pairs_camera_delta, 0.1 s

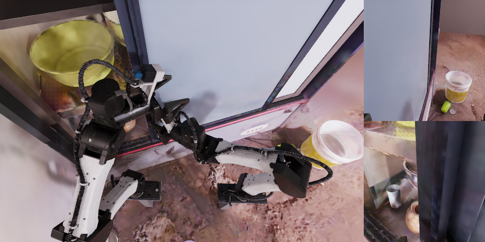R -106 -2 751, -83 -43 36, 56 -72 41, 31. L -16 -86 542, 86 -42 29, 51 74 -44, 91. Camera 909, 2 -49 -87

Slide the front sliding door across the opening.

R: position x=-40 y=-2 z=-13 rotation rx=+0.7 ry=-2.7 rz=+0.9 grip=-1 | L: position x=+0 y=+0 z=+0 grip=+1
